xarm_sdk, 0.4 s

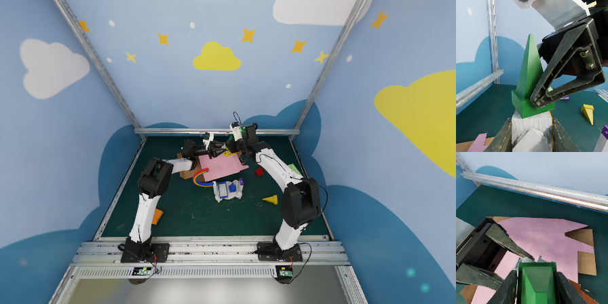R 476 -80 226, 64 51 -57, 49 -85 -20, 38. L 474 -46 197, 8 -99 14, -99 -7 8, 38. Camera -52 -56 800, 63 -2 -78, -1 -100 2
right.set_servo_cartesian([476.2, -79.9, 225.6, -160.6, -52.7, 14.4])
right.set_gripper_position(347)
left.set_servo_cartesian([473.8, -46.3, 197.1, 29.6, -80.7, 64.7])
left.set_gripper_position(351)

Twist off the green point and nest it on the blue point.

right.set_servo_cartesian([471.4, -82.2, 226.5, -162.2, -56.9, 34.5])
right.set_gripper_position(289)
left.set_servo_cartesian([468.9, -48.2, 200.9, 25.5, -80.6, 67.3])
left.set_gripper_position(0)
